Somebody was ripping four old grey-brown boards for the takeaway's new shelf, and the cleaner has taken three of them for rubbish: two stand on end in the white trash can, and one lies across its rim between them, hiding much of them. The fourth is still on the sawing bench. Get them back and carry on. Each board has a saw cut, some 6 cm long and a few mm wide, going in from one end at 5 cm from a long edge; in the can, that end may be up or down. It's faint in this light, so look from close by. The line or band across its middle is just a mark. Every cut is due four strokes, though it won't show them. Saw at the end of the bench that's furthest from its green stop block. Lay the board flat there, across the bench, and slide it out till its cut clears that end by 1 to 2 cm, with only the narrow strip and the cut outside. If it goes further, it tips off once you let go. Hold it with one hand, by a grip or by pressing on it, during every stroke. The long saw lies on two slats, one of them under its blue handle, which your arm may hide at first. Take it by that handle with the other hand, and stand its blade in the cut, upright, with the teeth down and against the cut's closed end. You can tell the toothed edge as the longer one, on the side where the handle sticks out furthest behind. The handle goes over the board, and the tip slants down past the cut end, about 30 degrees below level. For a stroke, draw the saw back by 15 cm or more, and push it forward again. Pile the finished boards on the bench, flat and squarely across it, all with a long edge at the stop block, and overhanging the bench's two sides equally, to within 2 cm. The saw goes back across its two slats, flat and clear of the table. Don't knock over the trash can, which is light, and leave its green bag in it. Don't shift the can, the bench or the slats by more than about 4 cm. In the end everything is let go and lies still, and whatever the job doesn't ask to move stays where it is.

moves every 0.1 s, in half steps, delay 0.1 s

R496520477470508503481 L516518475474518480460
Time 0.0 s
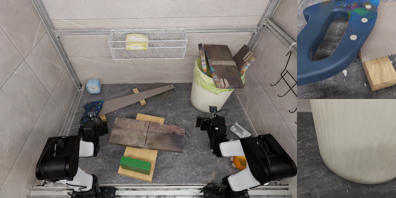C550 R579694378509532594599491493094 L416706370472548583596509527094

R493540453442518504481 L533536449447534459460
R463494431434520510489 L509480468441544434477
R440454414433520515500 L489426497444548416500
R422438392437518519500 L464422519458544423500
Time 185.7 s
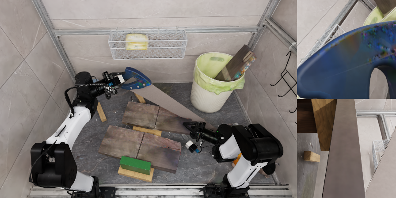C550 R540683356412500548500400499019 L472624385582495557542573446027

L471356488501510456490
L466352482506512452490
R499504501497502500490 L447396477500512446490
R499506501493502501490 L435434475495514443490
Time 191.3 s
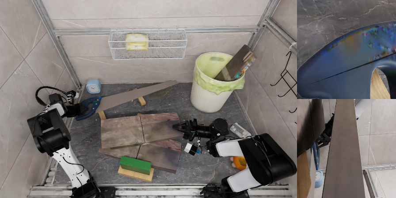C550 R524665341401492509508400502019 L399702393535570562590458496027

hold
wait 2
R502522496500498492490 L495510507503496503490
R503544495501498480490 L492522515504494504490
R503546495504498483490 L495536518503492506490
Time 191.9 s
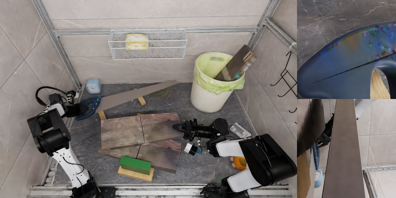C550 R524666340401493509507400501019 L398702394535569563591458496027

R502542493505498488490 L496550520500492506490
R502542496502498493490 L498558513496492504490
R502544496 L501560507494494503490
R502542496492498497490 L500554503494496505490
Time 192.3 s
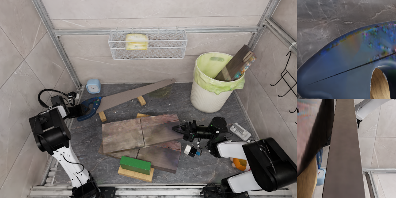C550 R524669340400498509502400496019 L398706395534568565590457498027

R502534493492498497490 L496546504495496507490
R503522492495498497490 L494544503495496507490
R503518492 L494544500494496505490
R502518490496496498490 L496540498493496507490
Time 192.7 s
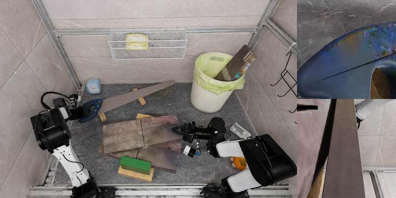C550 R524672340400499510501400498019 L399711395534568565590457498027

R502518490493496498490 L496532498493496507490
R502518490493496498490 L494526500494496505490
R502516490493496498490 L496522501495496507490
R502512493 L496524501494496505490
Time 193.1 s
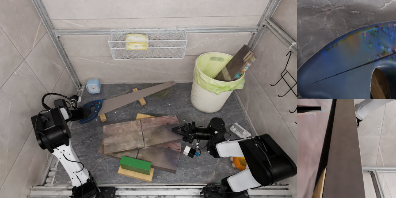C550 R524673340400500510500400499019 L399712395534568565590456498027

R500506494 L496524498494496505490
R500506494 L496522498494498505490
R500504494 L496516498496498504490
R500504494 L494508500
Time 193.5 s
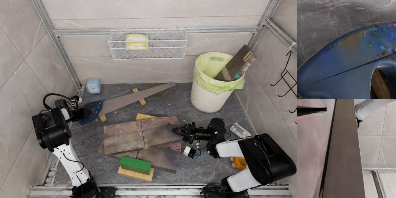C550 R524673340400500510500400499019 L399715395533570564591458500027

R500504494 L497500500
R499504496
R499504496
R499504496
R499504496
R499504496
R500504497
R500504497
R499504496
R499504496
R500504497
R500504497
R500504497
R500504497
R500504497
hold
